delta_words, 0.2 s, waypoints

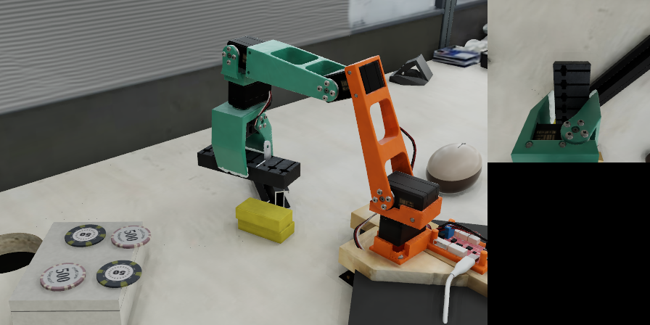R -4 279 614, -3 100 5, 55 -3 84, 38. Camera 352, 0 42 91, 100 1 0

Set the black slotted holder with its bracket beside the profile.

R right 20 up 2 away 13 cw 3 tipright 1 close 38
